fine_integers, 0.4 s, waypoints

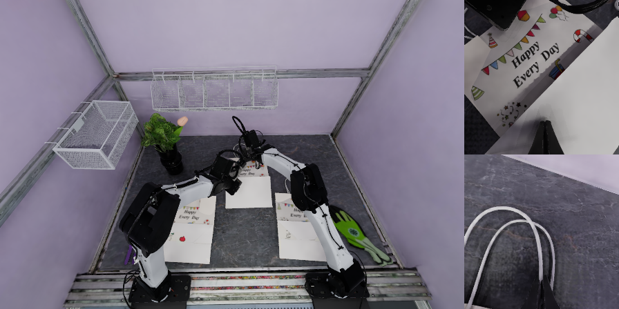R 591 -45 29, 66 7 -75, 25 -96 14, 2. L 389 34 63, 46 -44 -77, -71 -71 -2, 0. Camera -50 57 793, 64 -1 -77, -2 -100 0
59079,-4535,2853,28693,4451,10933,246,38947,3386,6300,25326,-10595,9205,0

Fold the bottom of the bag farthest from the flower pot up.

59913,-4494,3147,28609,4205,11593,0,38908,3192,5847,25199,-10623,9002,0
